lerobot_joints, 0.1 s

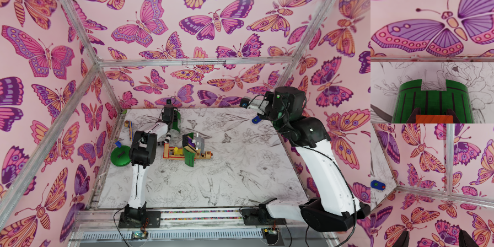R joints 22 76 104 -51 31 -77, 357 -262 457, 92 -19 -33, 32 -9 94, 51. L joints -15 135 99 5 -12 -7, 631 169 85, 87 -2 -50, -2 -100 1, 28. Camera -105 73 888, 62 0 -78, -2 -100 -1
{"right_j1.pos": 21.8, "right_j2.pos": 76.0, "right_j3.pos": 104.5, "right_j4.pos": -50.6, "right_j5.pos": 31.2, "right_j6.pos": -77.2, "right_grip.pos": 54, "left_j1.pos": -14.9, "left_j2.pos": 134.7, "left_j3.pos": 98.9, "left_j4.pos": 5.2, "left_j5.pos": -12.2, "left_j6.pos": -7.4, "left_grip.pos": 30}

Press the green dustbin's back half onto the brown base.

{"right_j1.pos": 21.8, "right_j2.pos": 76.0, "right_j3.pos": 104.5, "right_j4.pos": -50.6, "right_j5.pos": 31.2, "right_j6.pos": -77.2, "right_grip.pos": 55, "left_j1.pos": -15.3, "left_j2.pos": 133.9, "left_j3.pos": 100.0, "left_j4.pos": 3.4, "left_j5.pos": -12.5, "left_j6.pos": -7.4, "left_grip.pos": 0}
